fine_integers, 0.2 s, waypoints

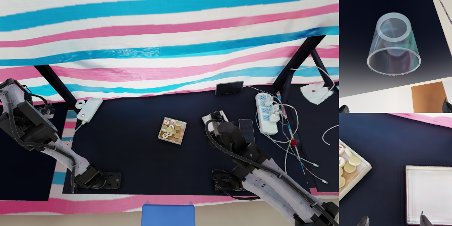R 200 -194 128, 69 28 -67, 39 -92 2, 49. L 182 610 115, -44 24 -87, -50 -87 1, 91. Camera -119 -19 898, 46 1 -89, 1 -100 -1
19965,-19367,12785,-26833,-5589,-11992,4940,18227,60965,11529,-28250,7533,7572,9125

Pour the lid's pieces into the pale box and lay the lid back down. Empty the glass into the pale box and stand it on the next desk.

20020,-19304,14492,-26686,-4963,-12447,5046,18205,60943,11566,-28255,7570,7598,9166
